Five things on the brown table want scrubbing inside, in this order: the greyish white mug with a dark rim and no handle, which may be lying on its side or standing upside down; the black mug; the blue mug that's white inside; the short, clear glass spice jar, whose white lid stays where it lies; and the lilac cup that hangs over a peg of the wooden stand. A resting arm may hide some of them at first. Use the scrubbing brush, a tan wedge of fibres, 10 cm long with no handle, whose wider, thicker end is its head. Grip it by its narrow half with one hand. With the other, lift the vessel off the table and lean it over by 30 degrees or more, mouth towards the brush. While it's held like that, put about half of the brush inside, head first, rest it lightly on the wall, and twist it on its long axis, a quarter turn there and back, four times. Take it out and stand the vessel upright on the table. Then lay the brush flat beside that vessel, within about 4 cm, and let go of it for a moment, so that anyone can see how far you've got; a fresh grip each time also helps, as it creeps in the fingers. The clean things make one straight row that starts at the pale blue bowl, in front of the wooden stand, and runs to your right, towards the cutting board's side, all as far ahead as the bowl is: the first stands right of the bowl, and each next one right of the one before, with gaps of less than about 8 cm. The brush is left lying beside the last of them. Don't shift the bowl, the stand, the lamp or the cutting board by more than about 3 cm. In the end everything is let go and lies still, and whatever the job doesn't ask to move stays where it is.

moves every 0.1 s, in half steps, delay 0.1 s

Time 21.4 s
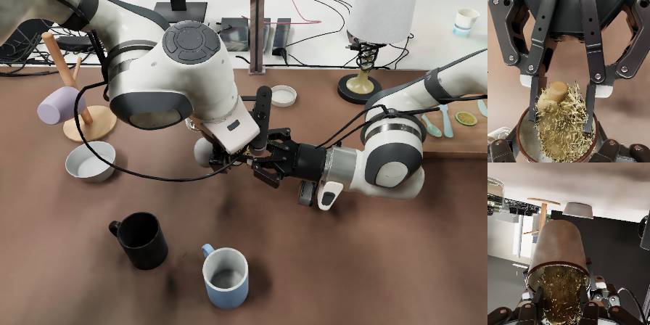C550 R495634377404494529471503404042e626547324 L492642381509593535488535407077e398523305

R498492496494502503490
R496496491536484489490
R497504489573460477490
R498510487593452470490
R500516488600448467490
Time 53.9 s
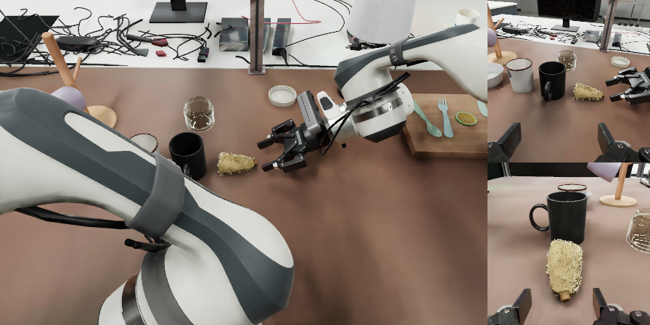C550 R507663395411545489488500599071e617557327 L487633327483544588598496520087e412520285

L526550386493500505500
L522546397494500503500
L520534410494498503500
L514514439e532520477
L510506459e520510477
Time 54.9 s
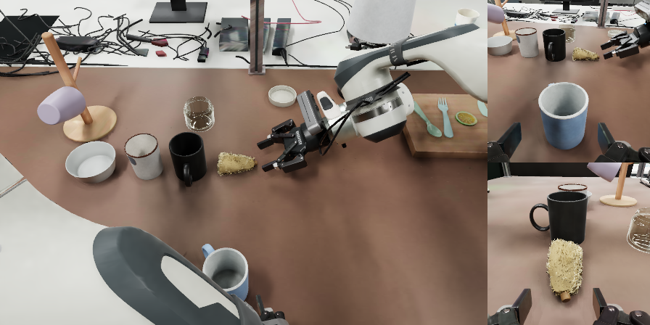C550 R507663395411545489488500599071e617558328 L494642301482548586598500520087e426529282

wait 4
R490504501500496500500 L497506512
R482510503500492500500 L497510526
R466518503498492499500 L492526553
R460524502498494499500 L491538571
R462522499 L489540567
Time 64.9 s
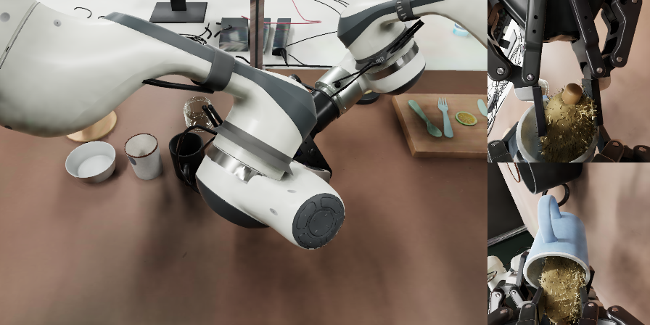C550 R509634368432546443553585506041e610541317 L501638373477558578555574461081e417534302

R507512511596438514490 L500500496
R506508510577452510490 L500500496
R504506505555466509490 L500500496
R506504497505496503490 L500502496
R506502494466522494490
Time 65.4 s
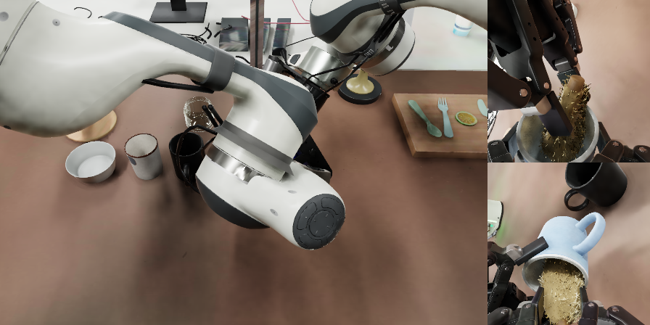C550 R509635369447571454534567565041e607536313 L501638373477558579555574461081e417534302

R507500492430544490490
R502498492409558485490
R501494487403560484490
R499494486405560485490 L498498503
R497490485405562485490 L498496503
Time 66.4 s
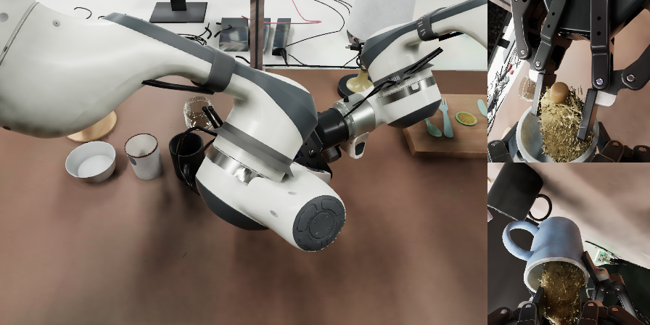C550 R508632367410517460543548423041e615541319 L501638372477558578555574461081e417534302

R507512495570450510490 L500500504
R509520501589440514490
R511522504594436513490
R508520507594436513490
R508518509596438514490
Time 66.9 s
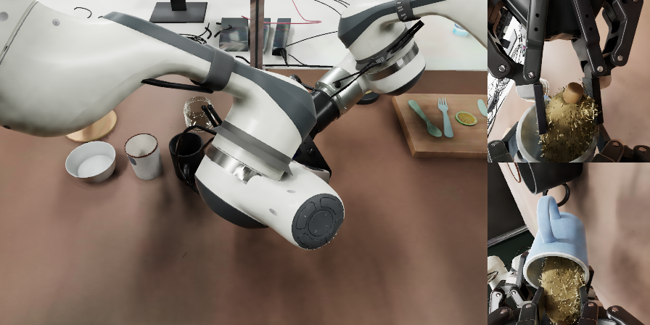C550 R509634368432546443553585506040e610541318 L501638373477558578555574461081e417534302

R507512511596438514490
R507508508577452510490
R504506505556466507490 L502502497
R505506499506496501490 L502504497
R506504494466522494490 L502504497
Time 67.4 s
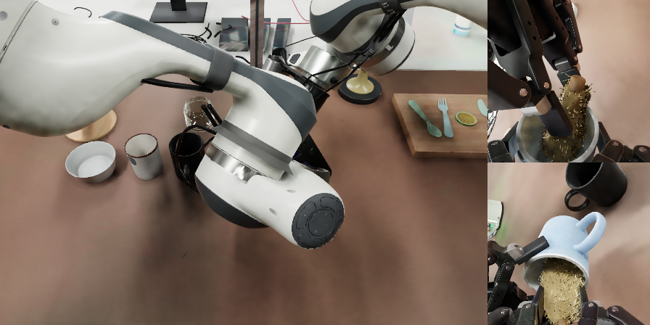C550 R509635369447571455534567566040e607536313 L501638373477558578555574461081e417534302

R507500492429544491490
R504498493409558485490
R501494487403562484490
R497492485405560485490 L498496503
R496490484405562485490 L498496503
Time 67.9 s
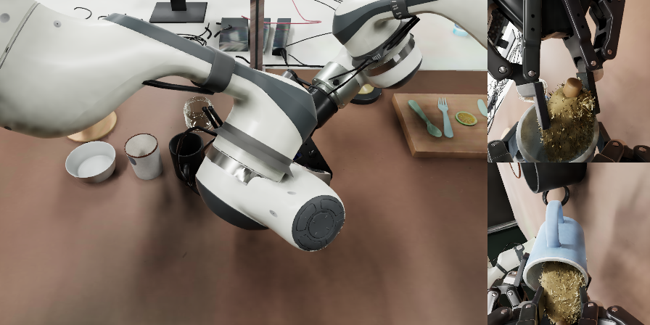C550 R509634368426537444556580478040e611542319 L501638372478558578555574461081e417534302

R496488484405560485490
R496492486426548488490
R497490485446534490490
R498496487495502497490 L498498503
R503502488534476506490
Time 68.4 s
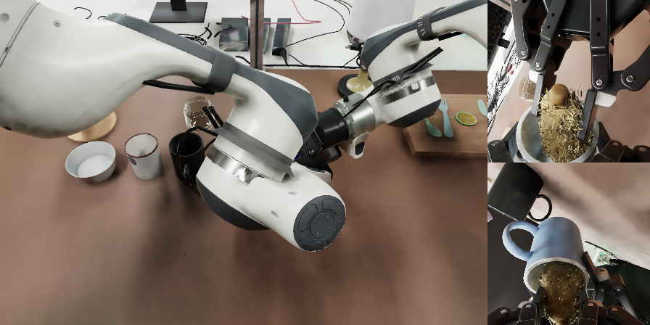C550 R508632367410517460543548424040e615541319 L501638372477558578555574461081e417534302

R506512494568452509490
R509520501589440514490
R511522504596434514490
R509518508594436513490
R507516511596438514490
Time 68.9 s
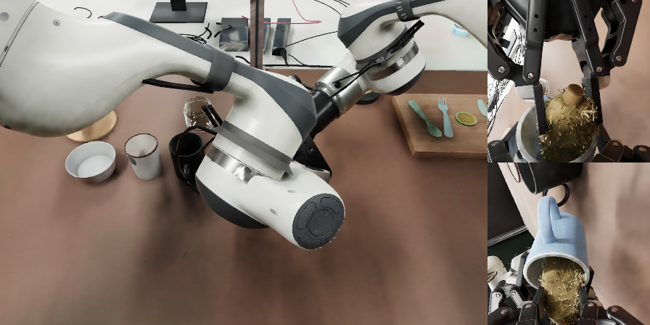C550 R509634368432546443553585506040e610541318 L501638373477558578555574461081e417534302

R507512511596438514490
R505508507576452509490
R505508503555466509490 L502504497
R507506500505496503490 L502504497
R507502495466522494490 L501504498
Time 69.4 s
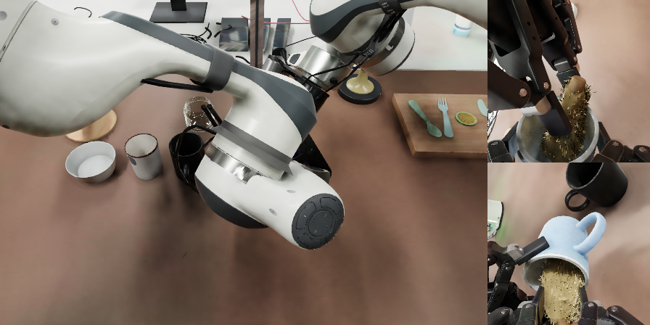C550 R509635369446571455534567566040e607536313 L501638373477558578555574461081e417534302

R507500492428544489490 L500502500
R503498490409558485490
R501496487405560485490
R499492486405560485490 L499496502
R496490484405560485490 L499496502
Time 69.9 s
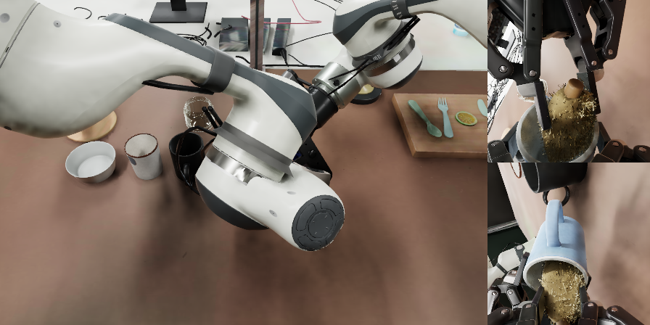C550 R509634368426537444556580478040e611542319 L501638372478558578555574461081e417534302

R494490483405562485490 L499498502
R496492486425550487490
R497490485446536490490
R498494487495502497490 L498498503
R503504488534476506490 L500500504
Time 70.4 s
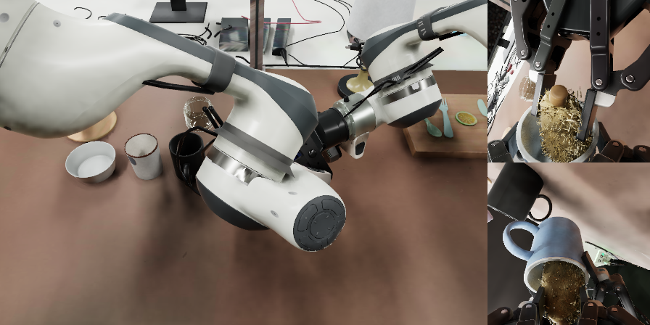C550 R508632367410517460543548423040e615541319 L501638372477558578555574461081e417534302

R507512495568450509490
R509520501589438514490
R511522504596434514490
R508518507594436513490
R508516509596438514490
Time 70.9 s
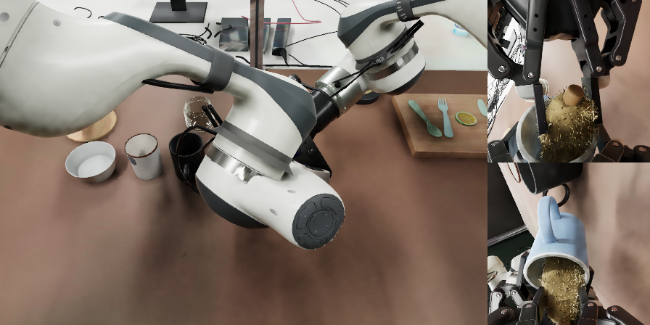C550 R509634368432546443553585506040e610541318 L501638373477558578555574461081e417534302

R507512511596438514490
R505508507575452511490
R505506503555466509490
R506506501527482506490 L502502497
R505502499507496500490
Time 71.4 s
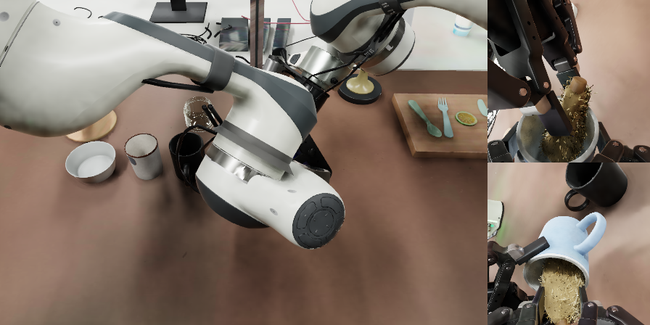C550 R509635370447572456530565570040e606535311 L501638373477558578555574461081e417534302

hold
hold
hold
R507496500 L492506498
R512492500 L487510499
R528478500 L467522497
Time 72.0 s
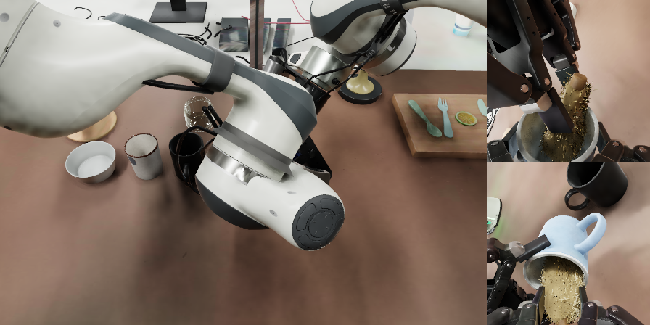C550 R510635370447572455530565570040e607532310 L500639372477558578555574461081e417534303

R540468498 L454528499501500498490
R553458496 L464528511508488477490
R554456494501498503490 L482518524515474458490
R557486505506496510490 L501504542519470451490
R561514519512494516490 L505500547521468447490
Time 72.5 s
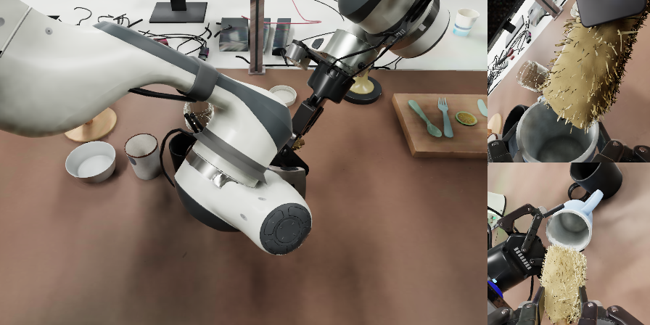C550 R521627371447573456529564571040e612528308 L493644376478557579573564475081e414533304

R562560540520492525490 L508498555522470446490
R560580553526488531490 L502496557520472445490
R538590559532488537490 L497498558520476445490
R522586559535486539490 L493500556520480445490
R491568552540488539490 L491514543516486456490
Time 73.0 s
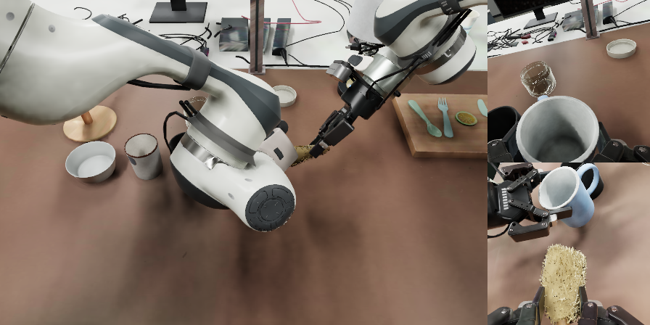C550 R536647384432566467503548588040e620534315 L492643391483551585598516510081e413535307

R475558548542490540490 L495524529512490468490
R454546540544494539490 L499532513507496483490
R446538534544494539490 L504534505503500495490
R446528522537496533490 L504530500
R452522516531500527490 L503522502
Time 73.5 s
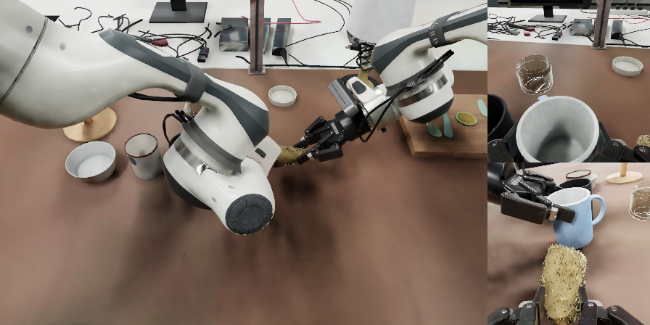C550 R526659393415550482485510598040e625547324 L491650395487549586599501515081e413538310

R473524510519500515490 L503514502
R486528504508502507490 L502510501
R496526502 L503504502
R497522501 L502504501
R496512502 L502504501
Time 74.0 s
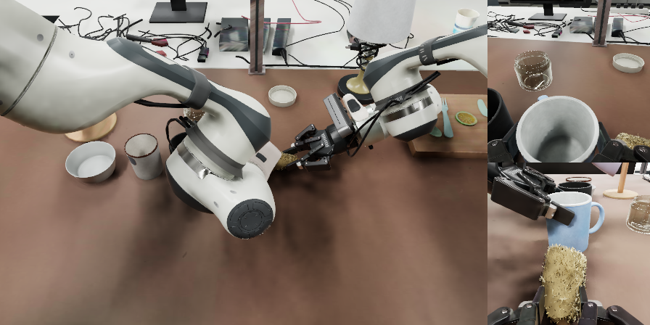C550 R523666394412545486485501599040e626555328 L491652395487548587599501515081e414540311

R496508502 L502504501
R497502501 L502504501
L502504501
L502504501
hold
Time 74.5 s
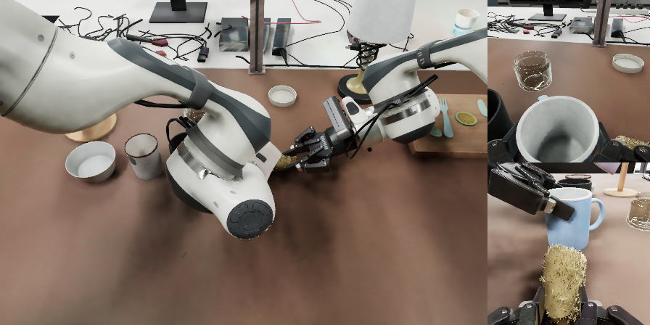C550 R523667395412545487485501599040e626556328 L491652395487548587599501515081e414540311

hold
hold
hold
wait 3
R500500500500500500532 L501504498500500500514
R500500500500500500532 L501502498500500500506
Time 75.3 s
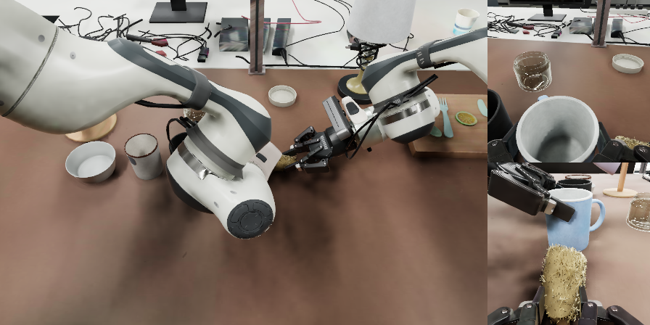C550 R523667394412545487486501599039e626556328 L491652395487548587599501515081e414540311

R500500500500500500532 L501502498498500499506
R500500500500500500522
R500500500500500500513 L499494502
L497498498
R506498501 L498496492
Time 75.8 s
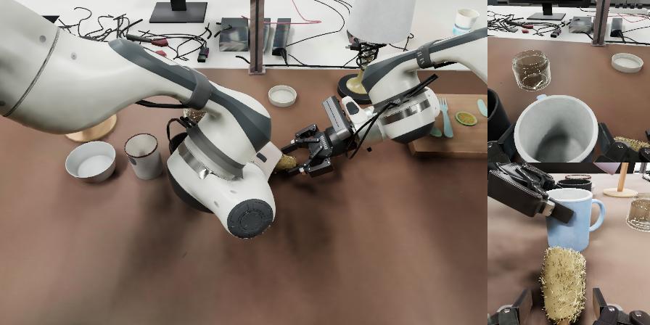C550 R523667395412545487486501599071e626555328 L491652395487548587599500515087e414539311

R512496503 L500492488
R521492503501500498500 L504482472
R525488501 L506476457
R527488502 L507470448
R525488501501498498500 L504468449
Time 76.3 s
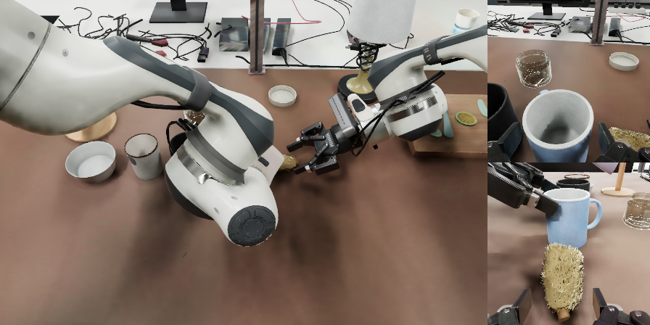C550 R528665395412546488486500599071e627553327 L493648387487549587599500514087e413536308

R527490502 L497462477500502504500
R525488501 L493454505500504507500
R522492501498500499500 L484444544498508511500
R519494499 L478442566495512513500
R508496498 L469446590495512513500
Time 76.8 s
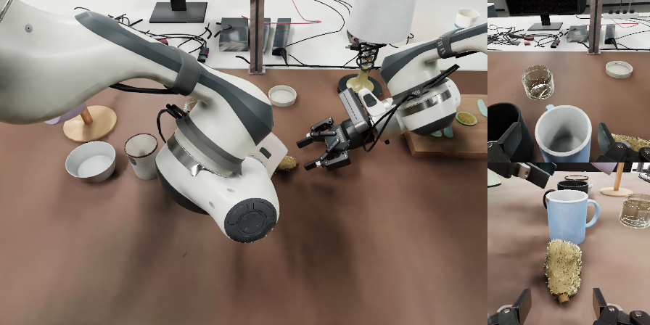C550 R533663396413547488486500599071e629550326 L491635391488548587599508509087e409530305

R504498498 L467450601495510513500
L464478599495504509500
L462496594
L457538575497492494500
L459564559498484487500
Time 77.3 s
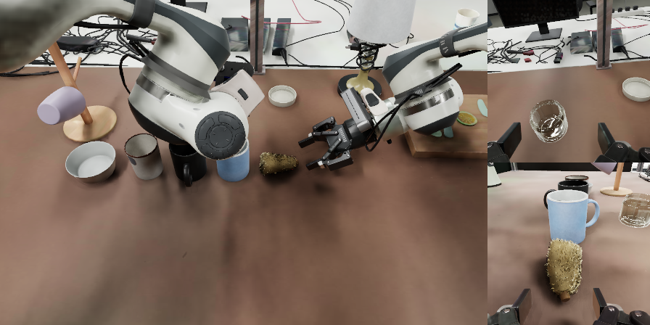C550 R534663396413547488486500599071e630550326 L479631415487551585599513507087e403531310

L462582538498480483500
L468582528499478481500
L474552522499486486500
L483526522500492493500
L495502513
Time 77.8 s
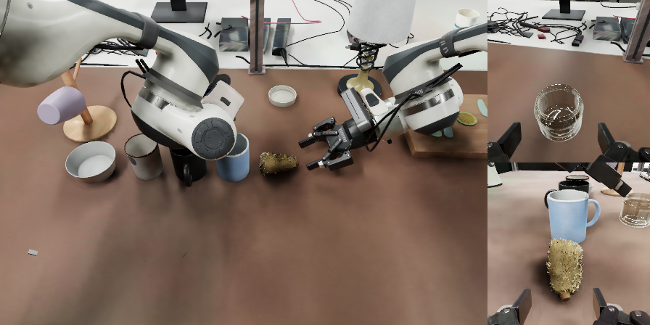C550 R534663396413547487486500599071e630550326 L471647422481554582598500522087e403539318

L500502504
L503502499
hold
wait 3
R488506500500496500500 L498508508502492501500
R477510500500492504500 L494514518503486502500
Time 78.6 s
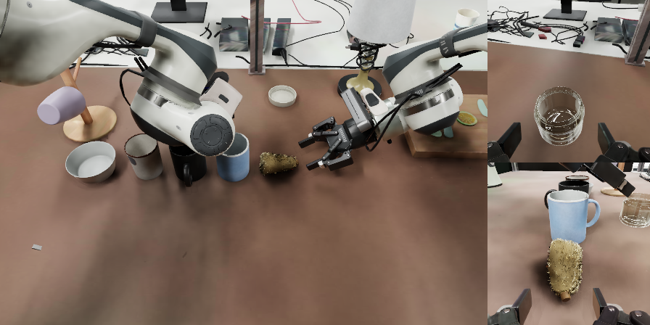C550 R533663396413547487485500599071e629551327 L470647423480554582597500524087e403542319

R462518499498492503500 L490530538505482503500
R457524498498496503500 L484540556506480501500
R464520495 L481540558502488501500
R470514496 L488532549
R480508498 L493514533
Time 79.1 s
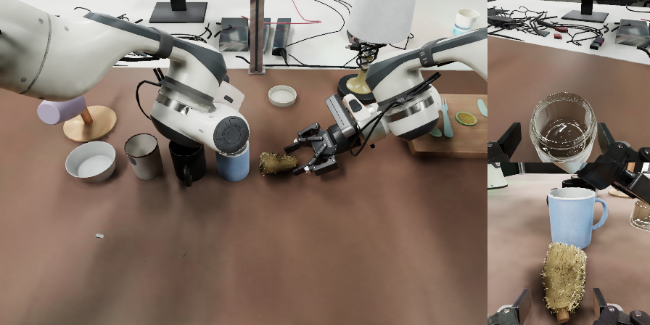C550 R524668395412545482481501598071e626558329 L466656435469552580593501536087e407553324

R482508499 L494510527
R484508500 L496510514
R488506500 L499506509
R495502501 L501500505
hold
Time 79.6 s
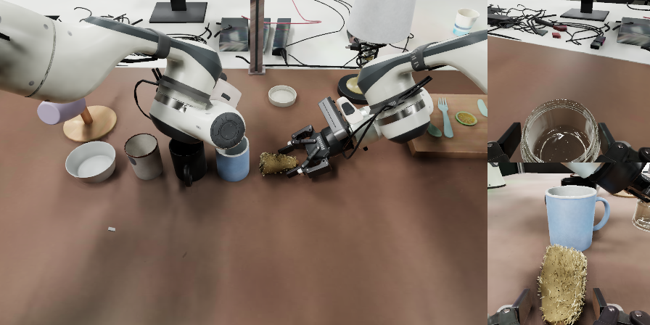C550 R521669394412545483481501598071e624559329 L465658438469551580593501536087e407556325

hold
hold
hold
hold
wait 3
R501502498501500498460 L500500500500500500460
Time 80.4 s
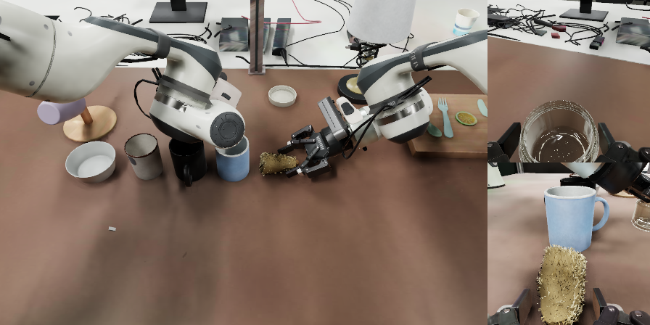C550 R521669395412544483481501598071e624559329 L465658439469551580594501535087e407556325

R501502498501500498460 L500500500500500500460
R501502498500500500460 L500500500500500500460
R500504496500498500460 L498500499500500500460
R503506495500498500460 L498500499500500500460
R502502497500498500460 L498500499500500500460
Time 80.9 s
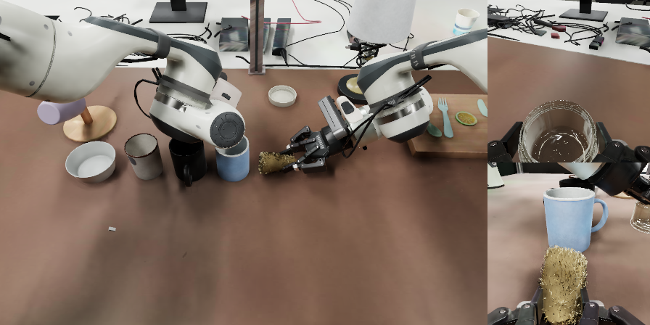C550 R521668395412544483481500598042e624558329 L465658439470551580594501535083e407556325

R506494497500500500460 L498490499
R508484498499500497460 L498480499
R520460502498502496490 L501454498499502502490
R525436505495502497490 L505434496499506506490
R545414510485510494490 L521418480493520524490
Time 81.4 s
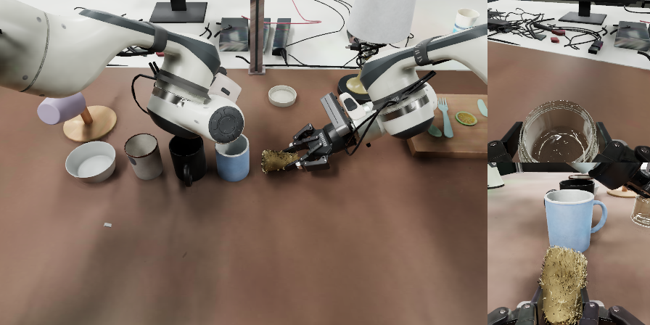C550 R524662396413546484483502598042e625552326 L466650439470551581594503533083e406551324

R560410512476516489490 L534414464490534538490
R574402512471522483490 L557426450487542546490
R573396510464526479490 L566438446488544549490
R564406502461530475490 L586462443488546549490
R550416494460530477490 L596468442488546549490
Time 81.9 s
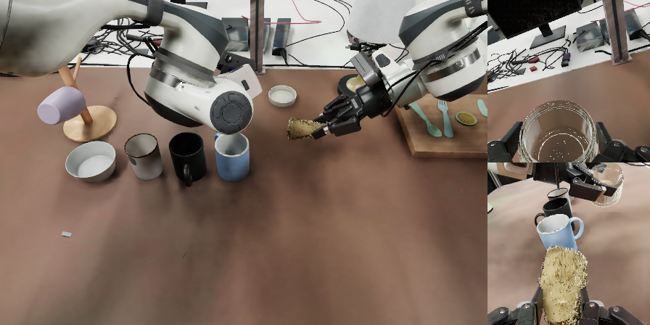C550 R541638400418556489508531595042e628533316 L481634427482549585590544494083e407541317

R529434482460530477490 L610478441489546547490
R517440478460530477490 L615486441490544545490
R503444471461532475490 L622496443492544542490
R494446466463534476490 L625502447494542538490
R493456468468530479490 L611496455497538533490
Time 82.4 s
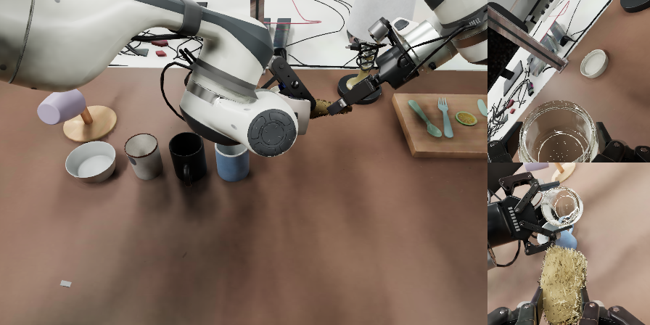C550 R545623395427568490542556571042e626520303 L511631412498552586555572458083e414543313

R500462477474526481490 L596492461499534530490
R505472487482518487490 L561490475500524521490
R507478492489512491490 L537490487501516514490
R506492494495506497490 L513494498500508507490
R505498496 L507496500
